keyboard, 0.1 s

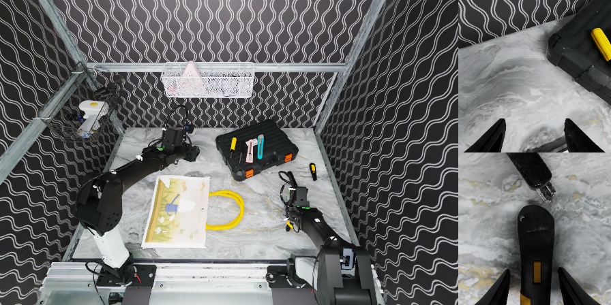R 272 867 351, 17 90 39, 91 1 -41, 50. L -171 729 601, 28 67 68, 92 0 -39, 59. Camera 882, 0 78 62, 100 0 0

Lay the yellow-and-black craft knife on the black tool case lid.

R> d2 r1 k1 l1
